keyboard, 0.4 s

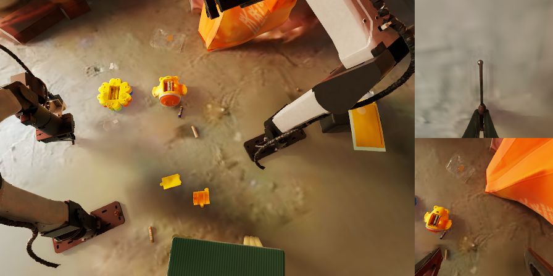R 43 397 467, -19 88 43, 91 -1 42, 93. L -449 683 241, 0 100 -4, 96 1 28, 7. Camera 701, -1 94 33, 100 1 0

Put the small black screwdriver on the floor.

L> w1 x7
